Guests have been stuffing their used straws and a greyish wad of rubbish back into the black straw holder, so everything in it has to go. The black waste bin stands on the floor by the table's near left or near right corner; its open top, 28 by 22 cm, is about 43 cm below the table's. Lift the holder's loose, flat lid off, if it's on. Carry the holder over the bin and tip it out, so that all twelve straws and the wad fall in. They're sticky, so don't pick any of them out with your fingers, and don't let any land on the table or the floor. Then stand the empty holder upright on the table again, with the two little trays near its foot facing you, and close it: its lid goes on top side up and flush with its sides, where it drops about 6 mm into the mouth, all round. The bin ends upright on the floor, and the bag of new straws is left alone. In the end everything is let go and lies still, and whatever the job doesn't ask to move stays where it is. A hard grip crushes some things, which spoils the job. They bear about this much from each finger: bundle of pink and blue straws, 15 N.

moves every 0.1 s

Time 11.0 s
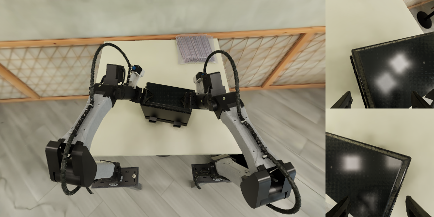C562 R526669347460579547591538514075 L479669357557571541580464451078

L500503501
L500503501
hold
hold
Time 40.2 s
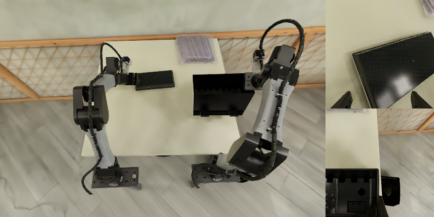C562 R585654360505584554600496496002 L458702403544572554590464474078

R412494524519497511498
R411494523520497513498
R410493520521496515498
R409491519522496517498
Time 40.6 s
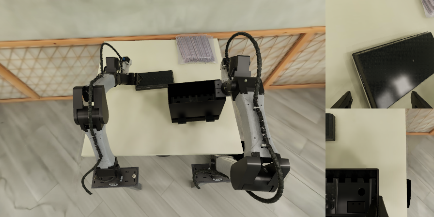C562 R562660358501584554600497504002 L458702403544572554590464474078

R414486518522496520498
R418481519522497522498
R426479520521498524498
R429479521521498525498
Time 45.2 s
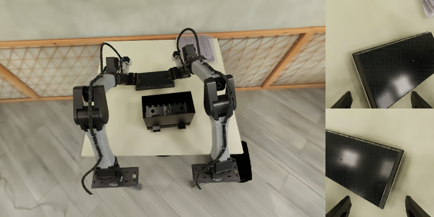C562 R511701407452581533585533542074 L458702403544572554590464474078

R493503508500493507500
R496499504500495505500
R497498502499496504500
R499498502499497504500
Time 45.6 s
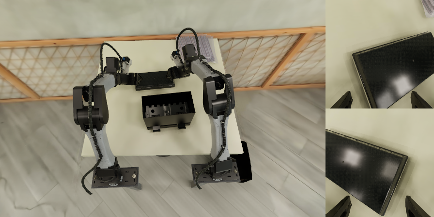C562 R509701408449580531582535545074 L458702403544572554590464474078

R499500502499498503500
R500502500499498503500
hold
hold
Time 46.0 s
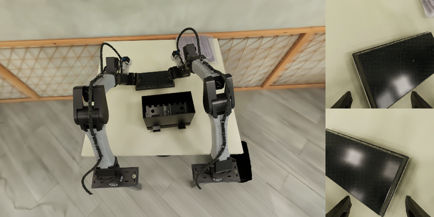C562 R509701408447579530581537546074 L458702403544572554590464474078

hold
R499498501
hold
hold
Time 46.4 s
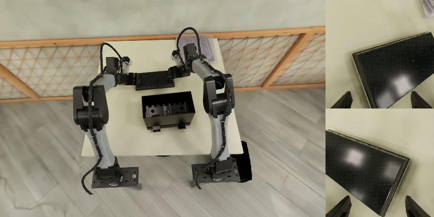C562 R509701409446578530580538547074 L458702403544572554590464474078

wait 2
R499508500499502500500 L501507501500498500500
R499515501 L503514502500497500500
R497520501500503500500 L504520502500496500500
R496523500500504500500 L507525501499497500500
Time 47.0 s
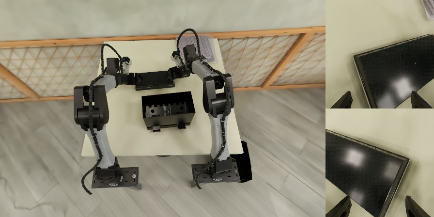C562 R509703409446578530580538546074 L459704404543571555590464476078

R495520499500503499500 L509523499
R495515501 L508517500
R495509502 L505510500
R496507500 L503507500
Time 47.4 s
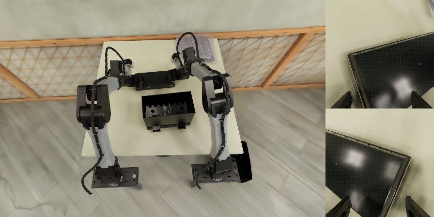C562 R508706409445578530581539545074 L461708404543571556590464477078

R498507499 L502508498
R499507499 L502509497
R499507499 L502509497
R499506499 L502508497
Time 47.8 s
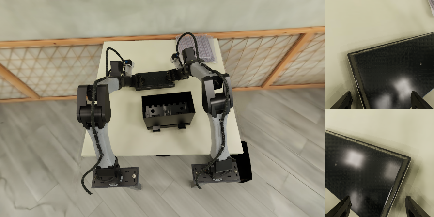C562 R508707409446578531581539545074 L461708404542571556590464477078

R499506499 L501505498
R499503499 L500502499
hold
hold
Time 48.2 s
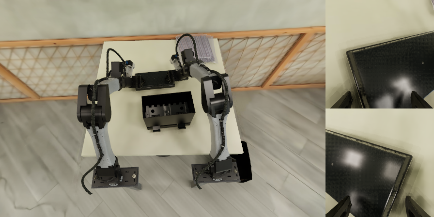C562 R508708409447579532582537544074 L461710404542572555591464478078

R496500498500499500500 L504500499500501500500
R492500496500498501500 L509500499500502500500
R481498493500495503500 L519498497500505498500
R473495490500493505500 L527496496500508496500
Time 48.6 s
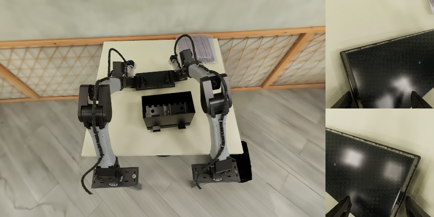C562 R506709408447579531582537544074 L463710404543572555590464476078

R466492488500491507500 L532494494500509494500
R457489485500488509500 L541492492501512492500
R458489485500488509500 L540492492501512492500
R459489485500488510500 L540492492501512492500
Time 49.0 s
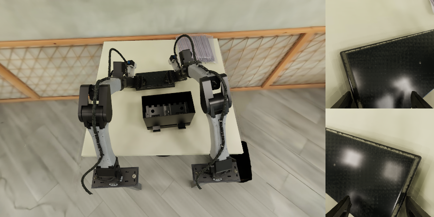C562 R506709408448579532582536544074 L463710404542572555591465477078

R459473484502488510500 L540478492503513492500
R459457484504488511500 L540463491505513492500
R458446486505488511500 L540450494506513491500
R458434487505488512500 L540438496507513491500
R458431489506488512500 L540435497508513491500
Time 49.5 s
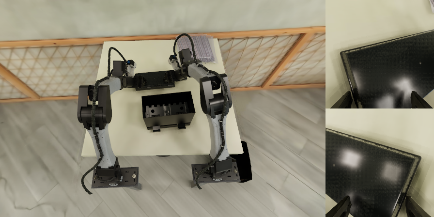C562 R506708407448580530582536543074 L463708403542573554591465478078

R459430490507488512500 L540435499509513491500
R459440488506487512500 L541445497508514491500
R459451485505487512500 L541456495506514491500
R459457485504487512500 L541462494506514491500
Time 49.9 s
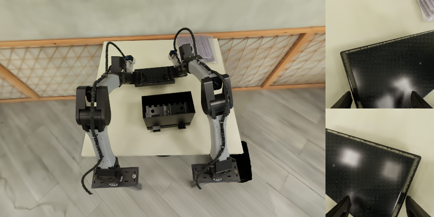C562 R505700408448579532582536544074 L463701404541572556591465477078

R459459485505487512500 L541463494506514491500
R459458486505487512500 L541463495507514491500
R459458486505487512500 L541462495507514491500
R459458486505487512500 L541462495507514491500
R459458487505487512500 L541462496507514491500
R459457487506487512500 L541462496507514491500
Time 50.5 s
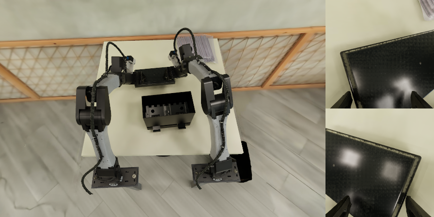C562 R506701408449580532582536544074 L463701404541572555591465478078

R459457487506487512500 L540462496507514491500
R459457488506487512500 L540462496507514491500
R458443483506485514500 L545447492507516488500
R457429480506483515500 L549433487507518485500
R462416466504483516500 L550423473506517486500
R467407453503483518500 L551416460505517487500
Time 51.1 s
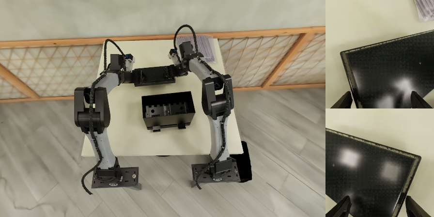C562 R506694406449580531582536544074 L464695402542572555591465478078

R471404441503483519500 L551413450505517488500
R474408434501483519500 L551420444503516490500
R474416432500483518500 L551428441501516490500
R473422432499483518500 L550433440500515490500
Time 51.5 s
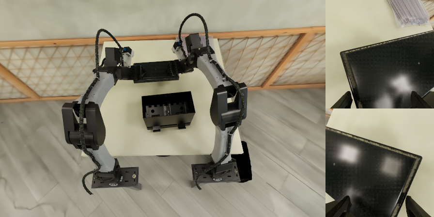C562 R510673394447578533582536545074 L467673391543570557590465475078

R475428428499483517500 L548440435499515490500
R477432425499483517500 L548444431499514490500
R480440419499483517500 L548452426499514490500
R482447417499484517500 L548458424500514490500
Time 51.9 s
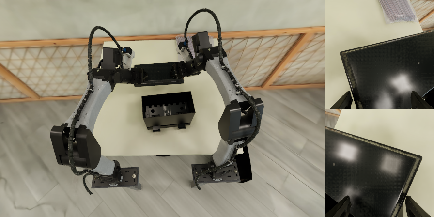C562 R515661378447579532582537544074 L472660375543570557590465475078

R483458415499484517500 L547469422500514490500
R484466416499484518500 L545476422500514489500
R485472417500484518500 L544481423500513489500
R485474418501485518500 L543481425501512489500
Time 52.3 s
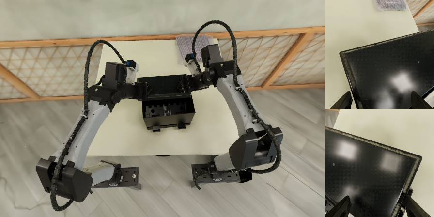C562 R521658357448580530582537543074 L478658353544571555590465474078

R486474419501485519500 L542481427501511489500
R486474420502485519500 L541480429502511488500
R484478430501485519500 L538484440502510488500
R481483439501484519500 L535488450501509487500
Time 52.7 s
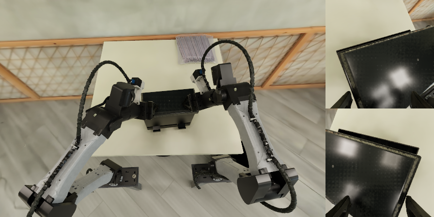C562 R527658338449580532583536543075 L485658333545571554589465472078

R474489463500484519500 L533490474502511486500
R469492482501484520500 L532490492503512485500
R466487490501485520500 L530484501505512485500
R467481492503485520500 L530475502507513484500
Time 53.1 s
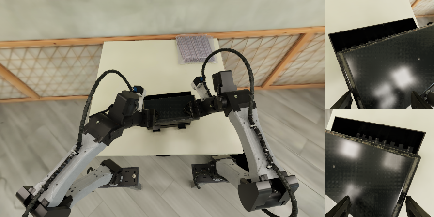C562 R528663335449581529582537543075 L485663329544574551590465474078

R469475490504486520500 L531469501508513483500
R469474488504486520500 L532468499508514483500
R469475487503486519500 L532467498509514483500
R469476486502486519500 L532467497509514483500
R470476486502486519500 L532468497509514483500
R469476486502486519500 L532467497509514483500
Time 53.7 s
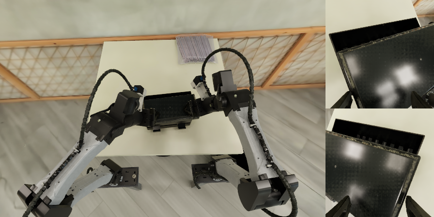C562 R527662335448580530582537543075 L485664330543575551590465475078

R469475486502486519500 L532467497509514483500
R469476486502486519500 L532466497509514483500
R469476486502486519500 L532466497509514483500
R469477491503485520500 L533464504510514483500
R468479496503485521500 L533462510511513483500
R467480501503484522500 L534460517513512484500
R467481502503484523500 L534457521514512484500
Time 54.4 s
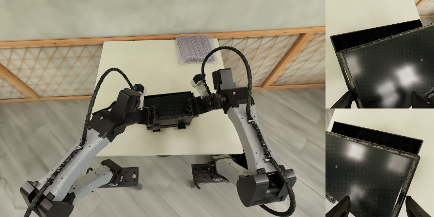C562 R527664339447579530581538544075 L485666333542575551591465477078

R466480502503483524500 L533455523516512485500
R465479502504483524500 L532454525517511485500
R467483494502484523500 L532463517515512486500
R468487487500485522500 L533471510513512487500
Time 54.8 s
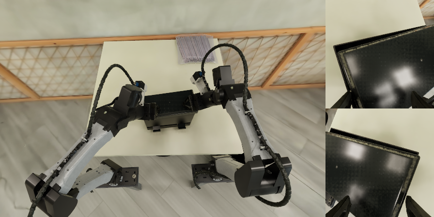C562 R527666344444577530580540545075 L485667338539576552592467479078

R471491483498487516500 L535468504513514483500
R474494482497488511500 L536466500513516480500
R474489484498489511500 L535467500512517481500
R474487485498490511500 L534466499511517481500
